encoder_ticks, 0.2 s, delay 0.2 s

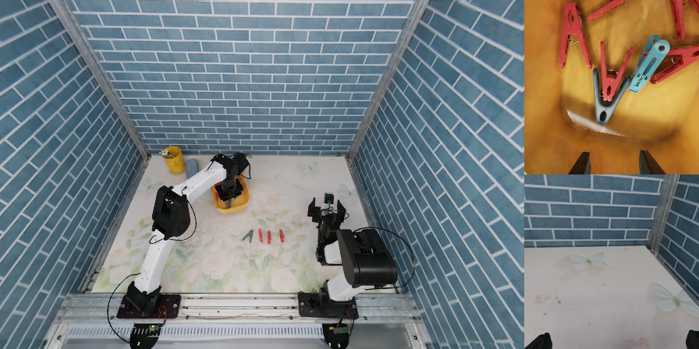R joints 1 89 10 71 13 -4, 359 -341 128, 97 -22 -13, -20 -97 11, 92. L joints -33 137 126 -77 -6 -61, 405 64 78, 9 6 -99, 47 -88 -1, 35. Camera -127 -67 879, 64 -1 -77, 0 -100 1
2060,3057,2162,2858,2195,2000,92,1676,3602,3477,1175,1985,1355,35

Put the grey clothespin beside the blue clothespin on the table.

2060,3057,2162,2858,2195,2000,92,1721,3689,3517,1168,2071,1412,36
